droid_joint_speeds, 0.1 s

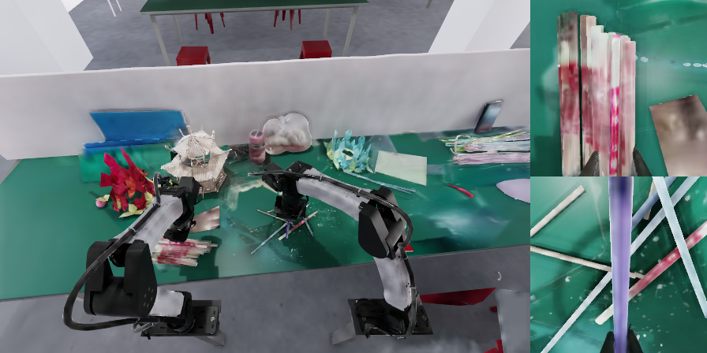R joints 45 123 106 -73 2 56, 297 -18 76, 2 -3 -100, -18 -98 2, 7. L joints -4 83 55 -62 -22 -87, 234 359 84, 4 38 -93, 99 -11 -1, 20. Camera -117 60 825, 63 1 -78, 0 -100 -1

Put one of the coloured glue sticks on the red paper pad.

[0.01, -0.01, -0.02, 0.01, 0.00, 0.01, 0.98, -0.01, -0.01, -0.01, -0.02, 0.00, -0.01, 0.77]
